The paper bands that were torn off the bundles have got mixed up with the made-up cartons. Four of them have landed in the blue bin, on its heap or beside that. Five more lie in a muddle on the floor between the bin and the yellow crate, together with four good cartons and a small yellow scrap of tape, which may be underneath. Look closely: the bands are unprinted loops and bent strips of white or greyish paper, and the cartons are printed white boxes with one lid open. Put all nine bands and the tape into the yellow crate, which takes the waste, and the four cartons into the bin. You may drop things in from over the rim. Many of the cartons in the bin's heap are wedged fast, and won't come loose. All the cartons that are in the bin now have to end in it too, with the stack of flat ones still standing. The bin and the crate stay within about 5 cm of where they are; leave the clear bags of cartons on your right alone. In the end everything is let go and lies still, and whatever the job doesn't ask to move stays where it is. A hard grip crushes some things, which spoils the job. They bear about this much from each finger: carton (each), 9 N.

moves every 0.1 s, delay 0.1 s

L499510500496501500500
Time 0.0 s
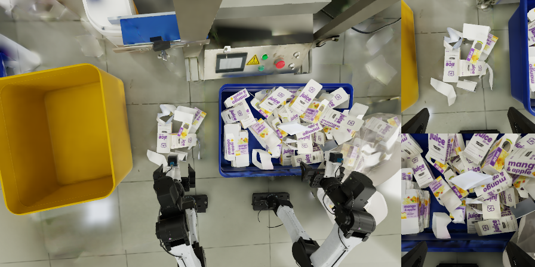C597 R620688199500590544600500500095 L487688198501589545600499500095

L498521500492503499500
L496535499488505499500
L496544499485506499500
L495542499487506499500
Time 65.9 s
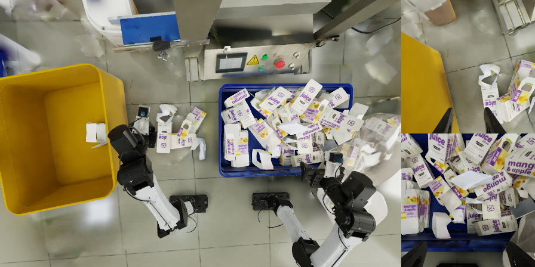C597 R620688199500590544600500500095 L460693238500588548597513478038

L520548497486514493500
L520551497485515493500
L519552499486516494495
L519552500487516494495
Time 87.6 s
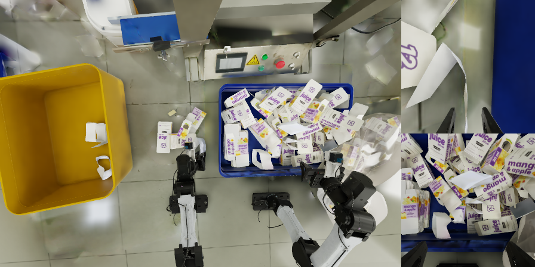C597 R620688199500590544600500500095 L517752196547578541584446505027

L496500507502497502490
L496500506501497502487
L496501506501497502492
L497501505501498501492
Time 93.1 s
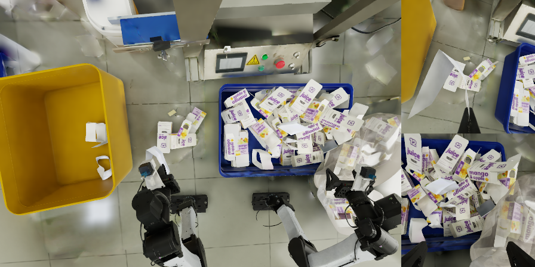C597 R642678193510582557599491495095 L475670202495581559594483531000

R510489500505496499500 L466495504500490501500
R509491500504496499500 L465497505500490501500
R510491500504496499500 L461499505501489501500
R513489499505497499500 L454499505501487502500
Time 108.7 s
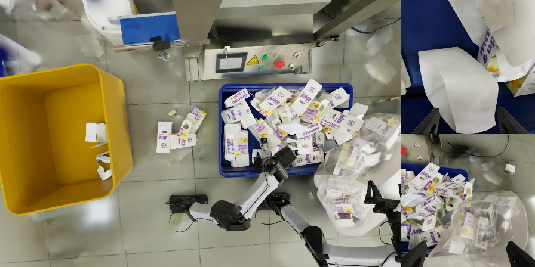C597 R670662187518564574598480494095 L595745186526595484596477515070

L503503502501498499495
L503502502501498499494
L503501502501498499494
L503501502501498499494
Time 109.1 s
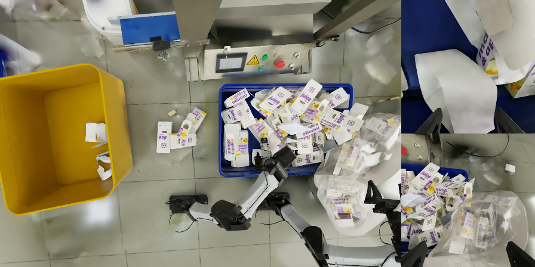C597 R670662187518564574598480494095 L595746186526595484596476515061

L502500501501499500494
L501500501501499500494
L500500501501500500494
L500500501501500500494
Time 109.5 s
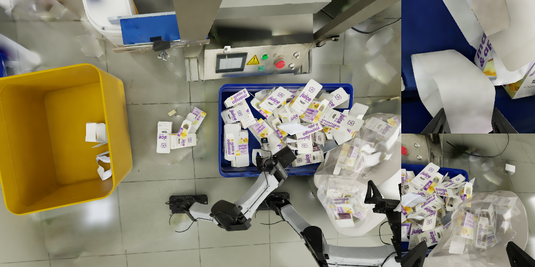C597 R670662187518564574598480494095 L596746186527595485596475516052

L499499501500500500494
L499499501500500500494
L499499500500500500494
L499499500500500500495
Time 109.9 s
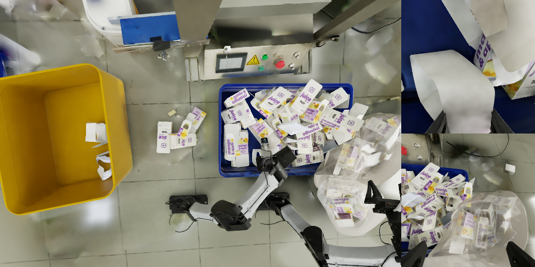C597 R670662187518564574598480494095 L596746186527595485596475516048

L499499500500500500494
L499499500500500500507
hold
L499485501
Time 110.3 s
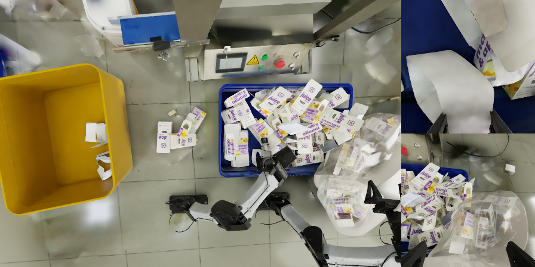C597 R670662187518564574598480494095 L596746186527595485596475516046

L498471502
L498454503
L498443503
L496441502502502499500
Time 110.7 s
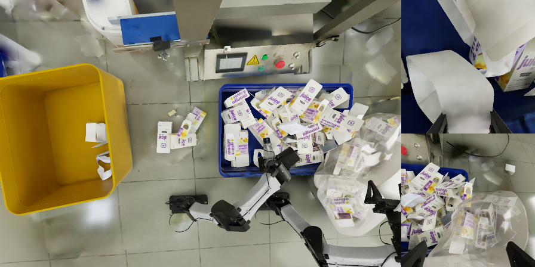C597 R670662187518564574598480494095 L597735187529595487595473516046

L492444500504504499500
L490446498509507496500
L490443498514510493500
L492435499518512490500
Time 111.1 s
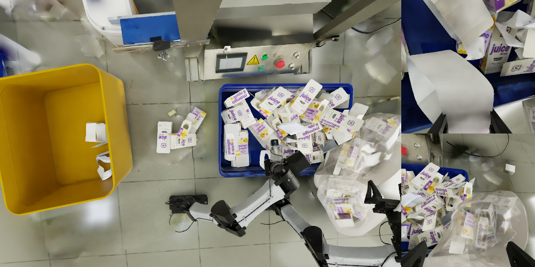C597 R670662187518564574598480494095 L597721188531594490595469510046

L496423501522513486500
L499419502525514484500
L499421501525514485500
L499432500522513487500
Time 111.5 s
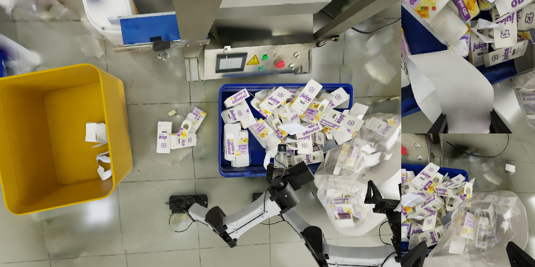C597 R670662187518564574598480494095 L596702188544590503590457493046

L500441500520512489500
L499460499514508492500
L499473499510506495500
L499480499507504496500
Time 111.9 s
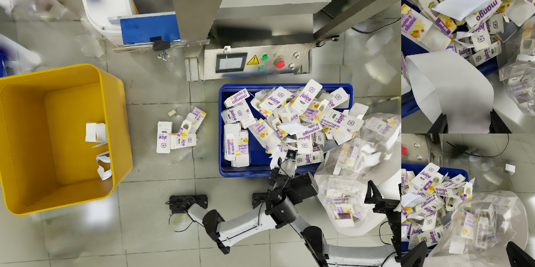C597 R670662187518564574598480494095 L596691189550586510586452481046

L500481499506503496500
L500481499506502496500
L500481499506502496500
L500483499505502496500
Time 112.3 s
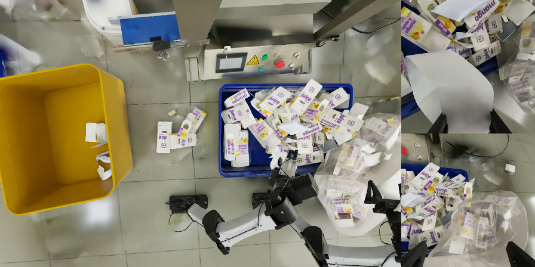C597 R670662187518564574598480494095 L596690189551585511585452478046

L500486499504501496500
L501491500502500497500
L502496501
L503501502
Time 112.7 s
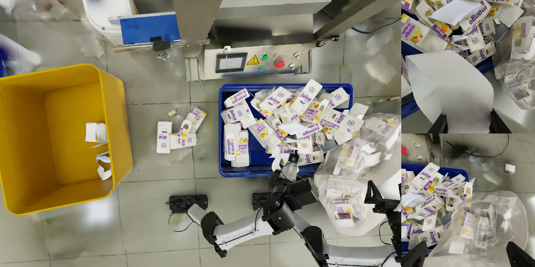C597 R670662187518564574598480494095 L595686188554583513583450476046

L503503502
L503503502
L502503501
L501504501
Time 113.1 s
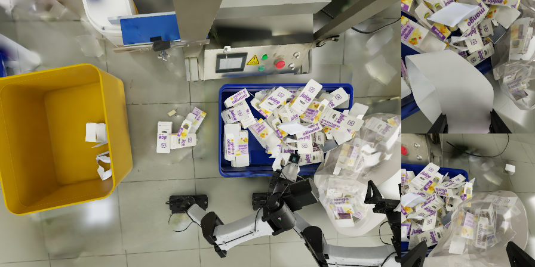C597 R670662187518564574598480494095 L596686189555583514583449476046

L501504501
L501504501
L501504500
L501504500
L499504503
L495503512501498501500
L487501525503496501500
L477499540505493501500
L465497557508490501500
L454493567511488501500
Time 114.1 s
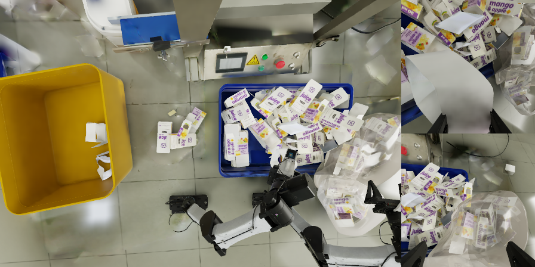C597 R670662187518564574598480494095 L590686198553582519584450480046

L443491574514487501500
L431488578516486503500
L417486579517484505500
L403485576518483507500
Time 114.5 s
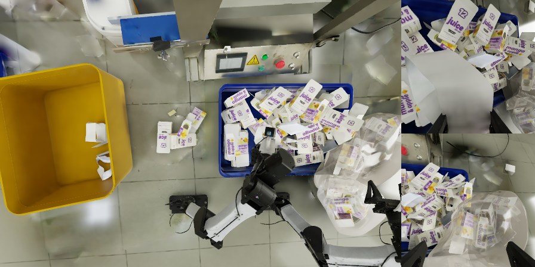C597 R670662187518564574598480494095 L569684223547579538588453491046

L391482572519482509500
L379480564519481511500
L368478553519480514500
L360476540518480516500
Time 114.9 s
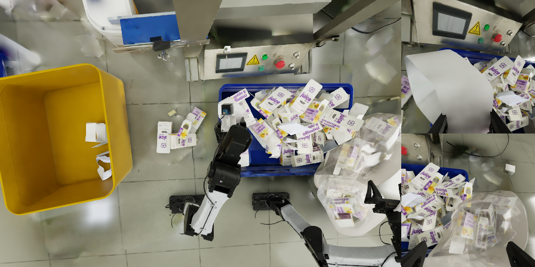C597 R670662187518564574598480494095 L531680246528575560591460507046

L355473525517479519500
L352472509515479521500
L353470493512478522500
L356468478510479523500
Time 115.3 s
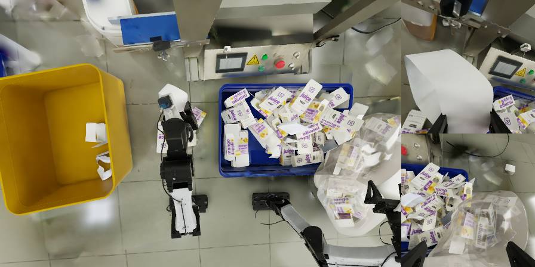C597 R670662187518564574598480494095 L481676253498569573592472529046

L363467464508479523500
L372467454506480524500
L384468446504480523500
L397467440502482522500
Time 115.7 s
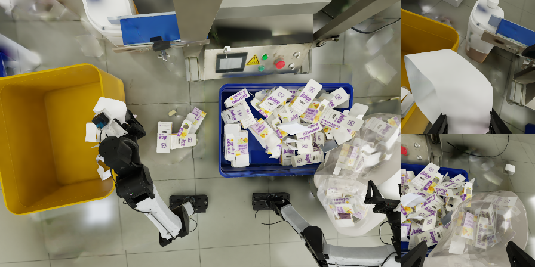C597 R670662187518564574598480494095 L436671241466562570584487552046

L410467437501483521500
L424468438500485520500
L438469443499487518500
L453470450499489516500
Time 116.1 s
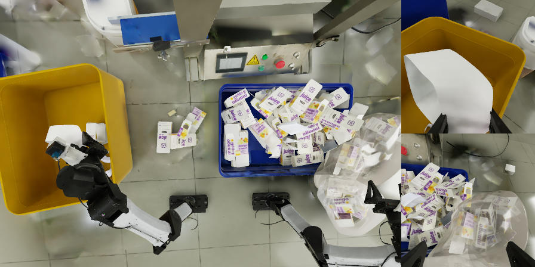C597 R670662187518564574598480494095 L407667222444556560573500568046

L467473460499492513500
L480474472500495511500
L491476484501498509500
L498477491502500508500
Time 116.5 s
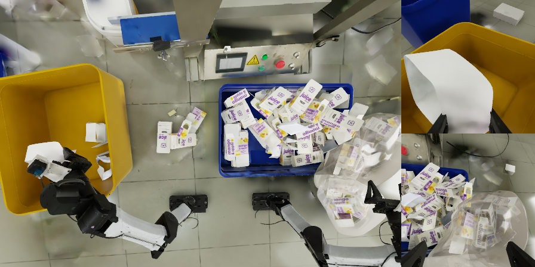C597 R670662187518564574598480494095 L397665213436554555568507573046

L500479494502500507500
L501479494502500506500
L501480493502500506500
L501480493502500506500
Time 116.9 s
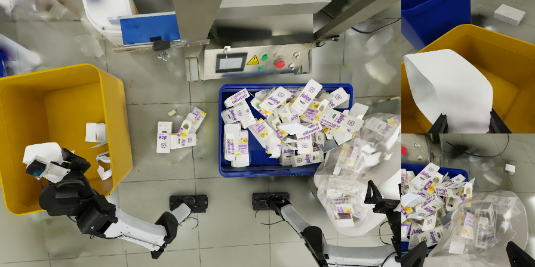C597 R670662187518564574598480494095 L397665214436553555568508573046

L501482493502499505500
L501485494502499504500
L500491497
L499497499
